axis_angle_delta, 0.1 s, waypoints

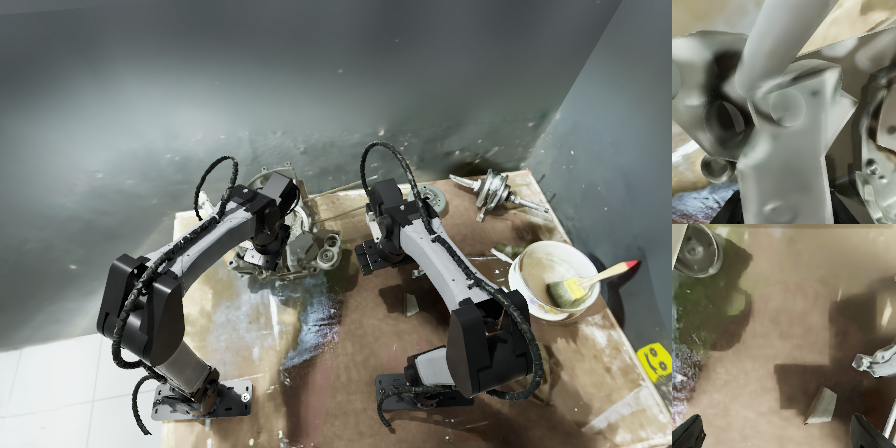R 248 -160 120, 19 5 -98, 25 -97 0, 86. L 273 85 117, 16 -1 -99, 93 -35 15, 47. Camera -177 -31 922, 55 -3 -83, -4 -100 1

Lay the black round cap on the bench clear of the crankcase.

right position: 0.0 0.1 0.0; rotation: 0.66 -0.39 -0.65 0.4; gripper: 8.5
left position: -3.3 5.1 2.4; rotation: 0.68 0.70 0.22 5.8; gripper: 0.2
